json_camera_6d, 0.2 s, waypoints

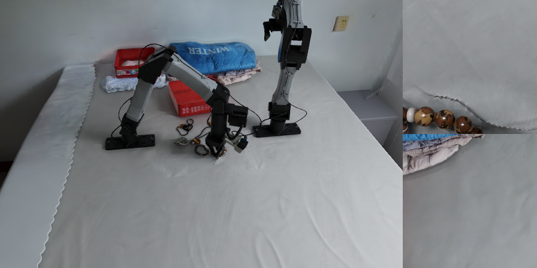R 330 -423 1426, -8 41 91, 99 -6 11, 92. L 60 68 1252, -2 78 62, -40 56 -72, 31. Camera 856, 0 -78 -62
{"right": {"position": [0.330, -0.423, 1.426], "rotation": [-0.095, -0.912, 0.399, 0.992, -0.056, 0.109], "gripper": 0.092}, "left": {"position": [0.060, 0.068, 1.252], "rotation": [0.915, 0.263, -0.305, -0.403, 0.563, -0.721], "gripper": 0.031}}

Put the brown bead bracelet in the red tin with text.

{"right": {"position": [0.330, -0.423, 1.426], "rotation": [-0.095, -0.912, 0.398, 0.992, -0.056, 0.109], "gripper": 0.092}, "left": {"position": [0.058, 0.075, 1.257], "rotation": [0.906, 0.279, -0.317, -0.422, 0.556, -0.717], "gripper": 0.030}}
